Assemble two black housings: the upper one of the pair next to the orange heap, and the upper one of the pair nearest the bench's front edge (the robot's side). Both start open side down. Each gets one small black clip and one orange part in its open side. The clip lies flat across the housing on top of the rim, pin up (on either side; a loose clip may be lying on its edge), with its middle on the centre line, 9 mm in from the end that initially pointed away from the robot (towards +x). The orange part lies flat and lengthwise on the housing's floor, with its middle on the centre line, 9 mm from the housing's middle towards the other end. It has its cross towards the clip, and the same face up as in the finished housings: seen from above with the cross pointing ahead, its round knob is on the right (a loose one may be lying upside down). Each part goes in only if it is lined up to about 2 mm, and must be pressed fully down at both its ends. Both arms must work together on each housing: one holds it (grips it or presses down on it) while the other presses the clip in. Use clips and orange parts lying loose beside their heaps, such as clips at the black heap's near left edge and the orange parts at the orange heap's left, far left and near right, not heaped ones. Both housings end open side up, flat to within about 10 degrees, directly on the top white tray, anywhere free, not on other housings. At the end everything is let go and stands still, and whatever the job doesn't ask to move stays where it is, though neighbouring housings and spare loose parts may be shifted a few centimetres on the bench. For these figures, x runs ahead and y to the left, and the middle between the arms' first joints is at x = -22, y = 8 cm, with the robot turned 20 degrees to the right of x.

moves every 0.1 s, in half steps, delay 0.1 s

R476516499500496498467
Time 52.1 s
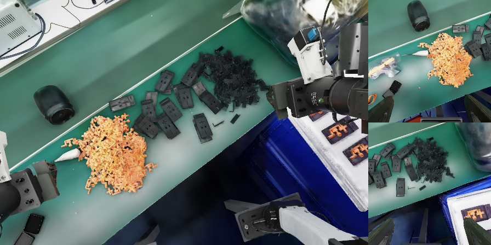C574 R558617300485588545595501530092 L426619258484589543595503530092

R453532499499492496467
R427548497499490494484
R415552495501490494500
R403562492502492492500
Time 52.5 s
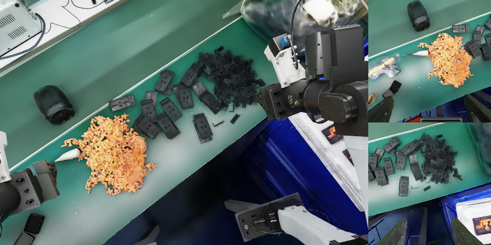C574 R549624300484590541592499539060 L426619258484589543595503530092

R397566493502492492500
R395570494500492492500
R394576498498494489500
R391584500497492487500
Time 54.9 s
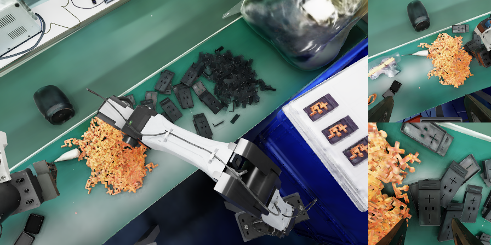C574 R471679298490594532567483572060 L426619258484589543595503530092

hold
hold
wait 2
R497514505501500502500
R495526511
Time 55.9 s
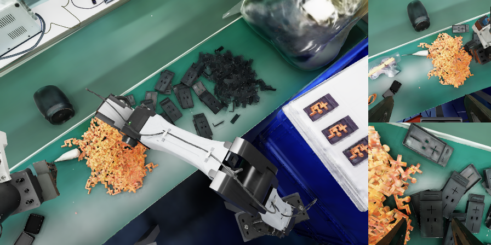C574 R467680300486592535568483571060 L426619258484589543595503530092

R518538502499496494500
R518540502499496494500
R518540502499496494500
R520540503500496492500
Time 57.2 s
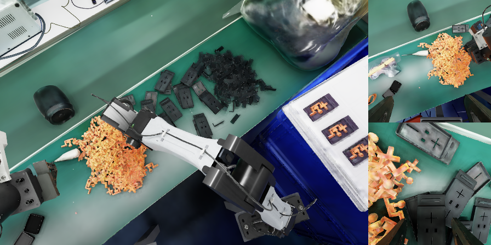C574 R468687301486592536566481572060 L426619258484589543595503530092

hold
hold
hold
hold
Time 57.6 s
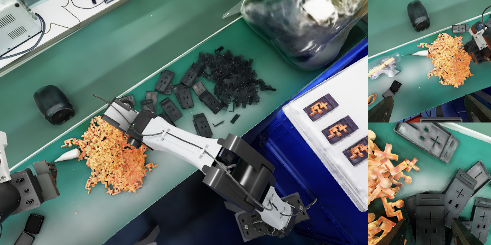C574 R469687301487592536566481573060 L426619258484589543595503530092

R501502502
R501504504498500500500
R503508507
R498512508
R497514505
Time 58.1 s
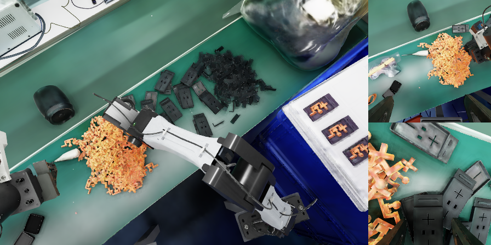C574 R469688302488592536566481572060 L426619258484589543595503530092

R492514506
R493506504
R493504503
R494500501
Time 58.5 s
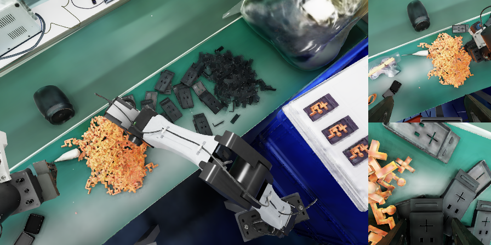C574 R470690303488593536566480572060 L426619258484589543595503530092

R492498500
R492498498
R492498498
R492498500
R492498498
R492498500
R492498500
R494496501
R494496499
R496496499
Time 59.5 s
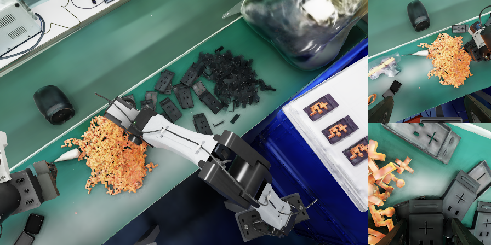C574 R469691303488593536566480572060 L426619258484589543595503530092

R496496499
R498496501
R498496501
R498496501
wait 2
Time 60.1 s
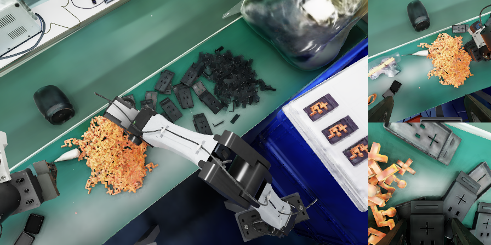C574 R469691303487593536566481573060 L426619258484589543595503530092

hold
hold
R502500500500502498472
R502500500500502498472
R502500499500500498487
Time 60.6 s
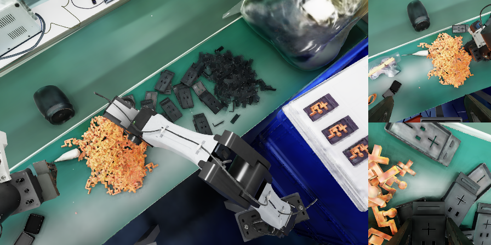C574 R468690304487592536566481573043 L426619258484589543595503530092

R505502497500500498492
R505502497500500498492
R504504499500500498492
R506502499
R506502499
R504502499
R504502499
R504502499
R504502499
R504502499
R504502499
R504502499
R504502499
hold
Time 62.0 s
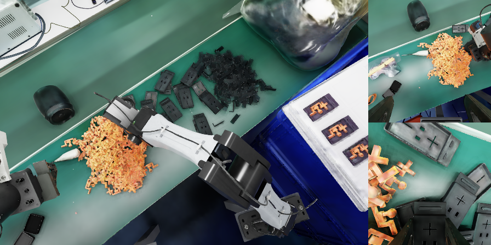C574 R469690304487592536566481572040 L426619258484589543595503530092

hold
R502496500
R502492500
R502482500 L520508503506496491482
R500472500 L542516504513492480482
R500432500499502504490 L570524506520486468491
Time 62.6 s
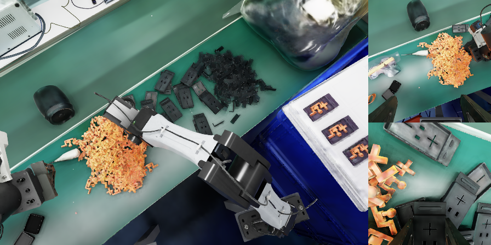C574 R469690303488593536566481572040 L427620258484589543595502531079

R500392500496504509490 L591524507528482457500
R506386501488510532490 L607528508533478448500
R503390503483516558490 L617532509534474440500
R522410495472522567490 L623534508534472434500
